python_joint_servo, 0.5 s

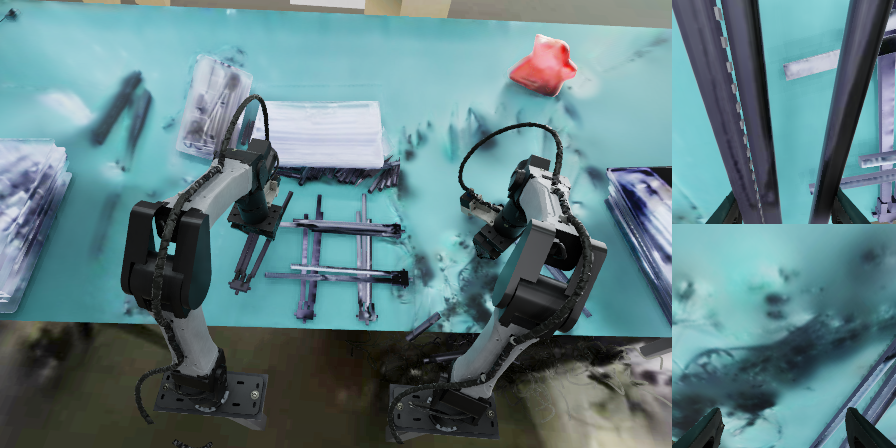R joints -19 109 82 -58 0 -64, 352 -351 79, 8 -3 -100, 71 -70 7, 79. L joints -8 104 77 -61 0 3, 331 180 82, 2 0 -100, -20 -98 0, 55. Camera -111 -3 869, 52 2 -85, 7 -100 3
right.servo_j([-0.326, 1.902, 1.432, -1.018, 0.005, -1.120])
right.gripper.move(0.079)
left.servo_j([-0.146, 1.823, 1.337, -1.071, -0.004, 0.046])
left.gripper.move(0.055)

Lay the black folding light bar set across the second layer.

right.servo_j([-0.492, 2.087, 1.703, -1.102, -0.015, -1.112])
right.gripper.move(0.080)
left.servo_j([-0.361, 1.828, 1.360, -1.047, -0.053, -0.311])
left.gripper.move(0.015)
